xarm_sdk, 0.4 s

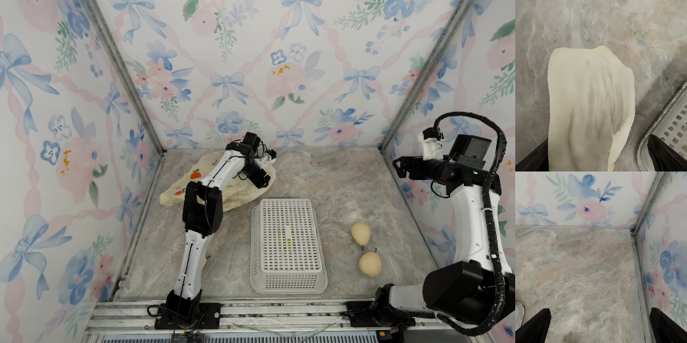R 375 -414 307, 79 1 -61, 2 -100 1, 91. L 488 72 91, 23 -33 -92, -81 -59 1, 86. Camera -114 80 865, 64 0 -77, -1 -100 -1
right.set_servo_cartesian([375.2, -414.3, 307.2, 178.6, -52.6, 2.1])
right.set_gripper_position(843)
left.set_servo_cartesian([488.2, 72.4, 91.1, 179.5, -23.5, -53.6])
left.set_gripper_position(802)

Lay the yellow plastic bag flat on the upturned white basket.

right.set_servo_cartesian([375.1, -414.3, 307.1, 178.6, -52.6, 2.2])
right.set_gripper_position(846)
left.set_servo_cartesian([516.4, 35.3, 26.3, 179.5, -25.0, -50.1])
left.set_gripper_position(807)
